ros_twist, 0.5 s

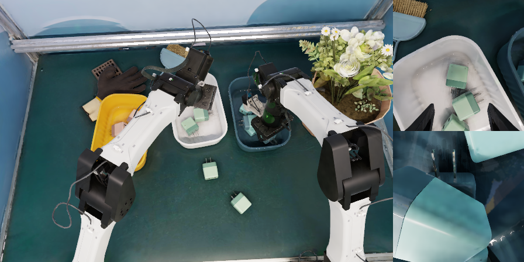R 383 -192 36, -14 0 -99, 53 -85 -8, 41. L 495 7 108, 47 -19 -86, -35 -94 1, 62. Camera 73 20 847, 38 0 -92, -5 -100 -2

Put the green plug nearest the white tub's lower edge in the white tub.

right_twist: {linear: {x: 0.001, y: 0.000, z: 0.010}, angular: {x: 0.00, y: 0.01, z: 0.01}}
right_gripper: {position: 0.054}
left_twist: {linear: {x: -0.133, y: -0.012, z: 0.004}, angular: {x: -0.07, y: 0.05, z: 0.25}}
left_gripper: {position: 0.063}
